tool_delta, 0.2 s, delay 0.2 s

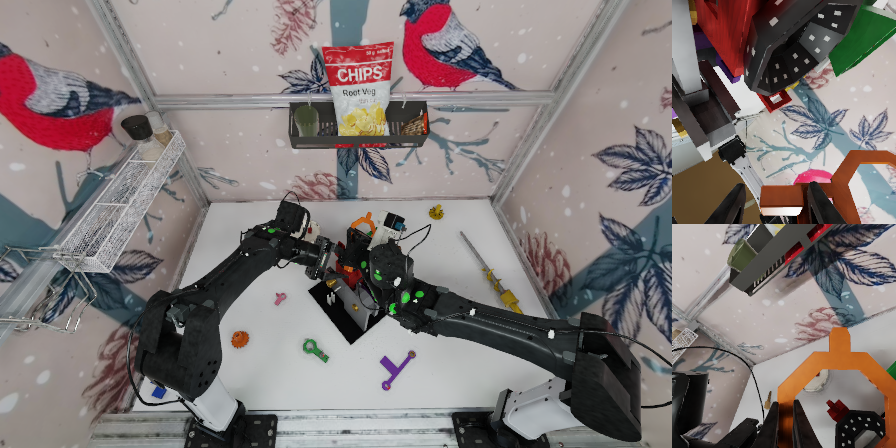R 38 518 414, -34 14 93, 75 64 18, 11. L 20 600 372, 89 46 -3, 33 -57 75, 43. Camera 798, -1 76 65, 100 1 0

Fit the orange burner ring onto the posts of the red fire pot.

R499505500498499498489 L499503498499500502501
